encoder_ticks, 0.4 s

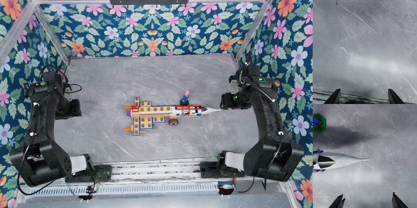R joints -12 71 66 -70 -6 -10, 248 -337 186, 26 4 -97, 0 -100 -4, 61. L joints 15 73 66 -74 2 5, 224 365 173, 14 3 -99, 17 -98 -1, 56. Camera -148 10 877, 51 -2 -86, -3 -100 1
1910,2850,2803,1257,1976,1937,61,2224,2875,2798,1210,2067,2110,56

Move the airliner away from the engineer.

1879,2854,2794,1209,2022,1982,60,2224,2875,2798,1210,2067,2110,56
